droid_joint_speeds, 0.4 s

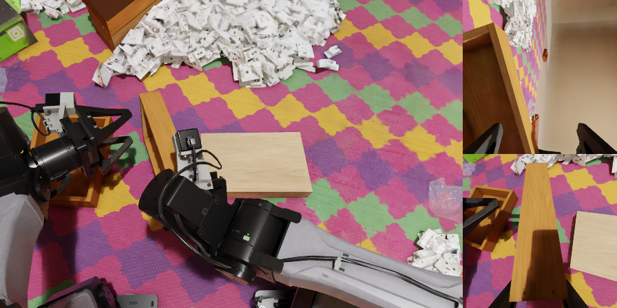R joints 63 65 50 -34 27 41, 202 45 183, 65 30 -70, 27 -95 -16, 44. L joints 23 67 34 -3 75 -52, 293 146 212, 57 -80 -17, 7 -16 98, 79. Camera 0 8 716, 44 -9 -90, -3 -100 8

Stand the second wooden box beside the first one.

[0.01, 0.00, 0.01, 0.00, 0.00, 0.00, 1.00, 0.00, 0.00, 0.00, 0.00, 0.00, 0.00, 0.13]
